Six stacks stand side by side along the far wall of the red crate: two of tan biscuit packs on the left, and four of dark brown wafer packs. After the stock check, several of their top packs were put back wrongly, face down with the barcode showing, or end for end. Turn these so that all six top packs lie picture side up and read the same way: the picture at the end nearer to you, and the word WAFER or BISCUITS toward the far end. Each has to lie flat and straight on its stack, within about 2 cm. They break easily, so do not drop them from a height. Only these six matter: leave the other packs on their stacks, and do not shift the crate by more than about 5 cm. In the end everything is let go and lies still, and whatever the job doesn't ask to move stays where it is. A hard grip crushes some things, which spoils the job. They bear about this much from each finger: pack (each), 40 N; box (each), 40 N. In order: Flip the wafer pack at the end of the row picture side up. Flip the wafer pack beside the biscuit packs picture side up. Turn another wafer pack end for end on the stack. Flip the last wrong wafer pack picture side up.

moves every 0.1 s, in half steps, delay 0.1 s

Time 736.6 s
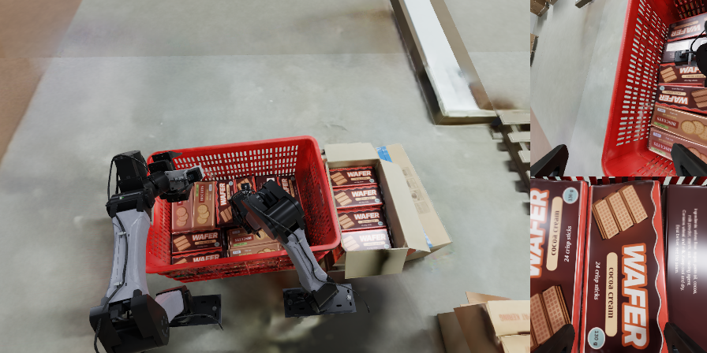C562 R480773360489584554599503516077 L440685356539560570526566429091

R506506494
R507506493
R506504494
R505502497
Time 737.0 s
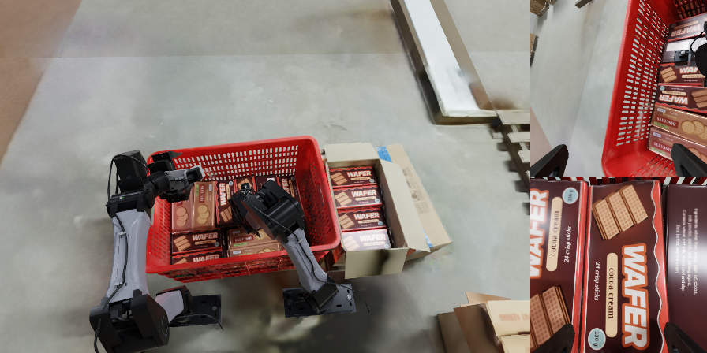C562 R480773360489584553599503516077 L440685356539560570526566429091

R503502498
hold
hold
hold
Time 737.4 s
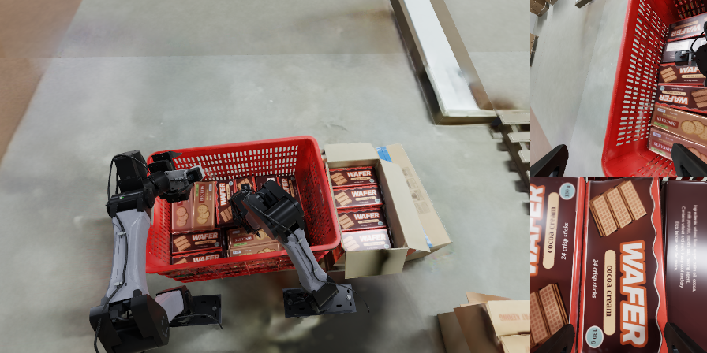C562 R480773359490584553599502516077 L440685356539560570526566429091

R502508499
R502514499499500498500
R502526499498500497500
R498530501498500497500
R494526506
R498528504498500497500
